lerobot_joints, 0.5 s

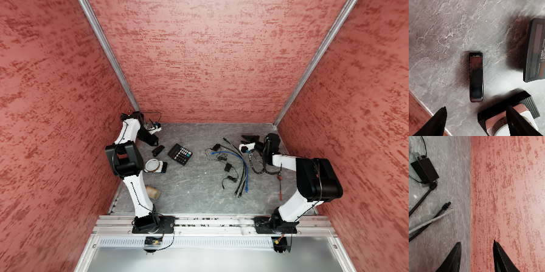R joints -1 101 47 35 -42 -88, 452 -201 157, 71 65 -27, 36 -1 93, 36. L joints 15 127 116 -73 9 45, 444 400 120, 14 -12 -98, -50 -86 3, 68. Camera -54 59 800, 64 -1 -77, 0 -100 1
{"right_j1.pos": -1.3, "right_j2.pos": 101.5, "right_j3.pos": 47.0, "right_j4.pos": 34.9, "right_j5.pos": -41.8, "right_j6.pos": -87.8, "right_grip.pos": 39, "left_j1.pos": 15.3, "left_j2.pos": 126.7, "left_j3.pos": 115.6, "left_j4.pos": -72.7, "left_j5.pos": 9.0, "left_j6.pos": 45.1, "left_grip.pos": 74}

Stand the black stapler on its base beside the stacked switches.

{"right_j1.pos": -1.3, "right_j2.pos": 101.5, "right_j3.pos": 47.0, "right_j4.pos": 34.9, "right_j5.pos": -41.8, "right_j6.pos": -87.8, "right_grip.pos": 39, "left_j1.pos": 15.4, "left_j2.pos": 125.4, "left_j3.pos": 116.6, "left_j4.pos": -74.0, "left_j5.pos": 8.3, "left_j6.pos": 45.5, "left_grip.pos": 74}
